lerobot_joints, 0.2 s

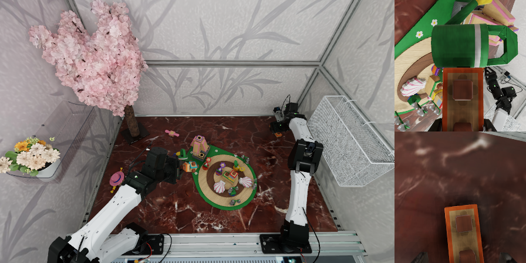R joints -13 151 138 -46 -6 -23, 611 -430 32, 51 -1 -86, 16 -98 11, 62. L joints -28 57 45 -25 13 -107, 265 124 188, 57 -56 -60, 71 -4 71, 31. Camera -128 68 882, 64 -1 -77, -1 -100 0
{"right_j1.pos": -13.3, "right_j2.pos": 151.0, "right_j3.pos": 137.5, "right_j4.pos": -46.5, "right_j5.pos": -6.0, "right_j6.pos": -22.6, "right_grip.pos": 66, "left_j1.pos": -27.7, "left_j2.pos": 57.4, "left_j3.pos": 44.6, "left_j4.pos": -25.4, "left_j5.pos": 13.2, "left_j6.pos": -106.8, "left_grip.pos": 33}

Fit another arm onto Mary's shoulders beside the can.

{"right_j1.pos": -13.3, "right_j2.pos": 154.8, "right_j3.pos": 142.9, "right_j4.pos": -48.1, "right_j5.pos": -6.0, "right_j6.pos": -22.5, "right_grip.pos": 66, "left_j1.pos": -27.7, "left_j2.pos": 57.4, "left_j3.pos": 44.6, "left_j4.pos": -25.4, "left_j5.pos": 13.2, "left_j6.pos": -106.8, "left_grip.pos": 0}
